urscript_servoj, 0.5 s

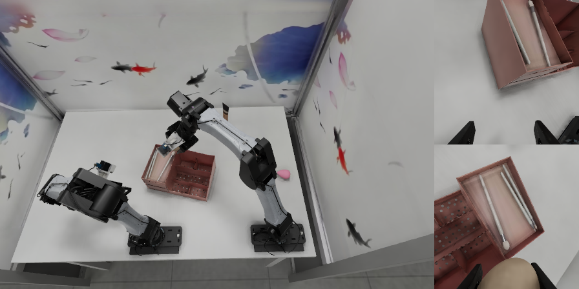R joints 45 119 118 -70 -23 -92, 287 149 197, -6 50 -86, 64 68 35, 50. L joints 69 96 57 -85 40 105, 161 347 113, 46 -61 -64, -50 -78 38, 60. Camera -191 -20 990, 52 1 -85, -2 -100 -2
servoj([0.7768, 2.0802, 2.0646, -1.2157, -0.4087, -1.6143]) # right
rq_move(121) # right
servoj([1.2107, 1.6694, 1.0029, -1.4757, 0.7050, 1.8240]) # left
rq_move(94) # left

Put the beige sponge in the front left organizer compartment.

servoj([0.9867, 1.8615, 1.8071, -1.1945, -0.1793, -1.7981]) # right
rq_move(133) # right
rq_move(93) # left
